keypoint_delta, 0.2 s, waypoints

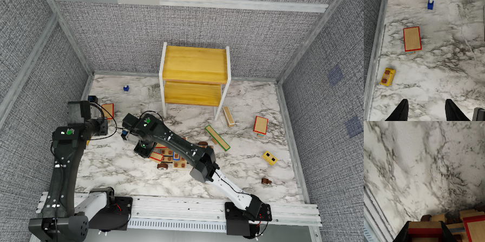R -145 870 308, -18 98 -12, 37 18 91, 31. L -316 739 387, -4 80 59, 100 3 3, 45. Camera 981, 2 88 48, 100 -2 0

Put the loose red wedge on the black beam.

R507502487555515556519497503 L500500501508502495499505493
